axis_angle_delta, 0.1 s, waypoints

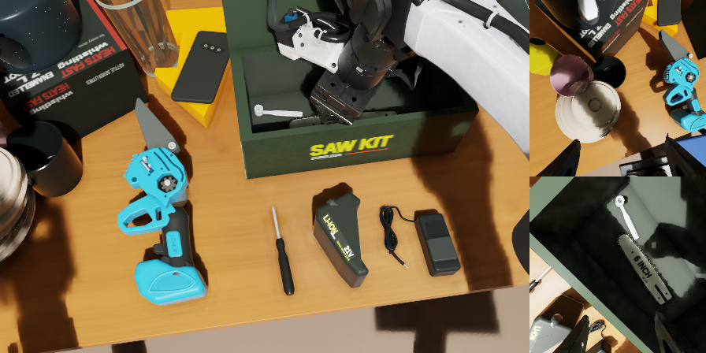R 400 -71 157, 19 19 -96, 85 -52 6, 60. L 253 373 295, 45 -10 -89, -21 -98 1, 74. Camera -1 -1 711, 45 4 -89, 3 -100 -4

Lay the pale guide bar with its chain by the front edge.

right position: 3.4 -0.6 0.3; rotation: 0.24 -0.12 0.96 13.0; gripper: 5.9
left position: 0.1 0.0 0.1; rotation: 0.07 0.63 -0.78 0.4; gripper: 7.4
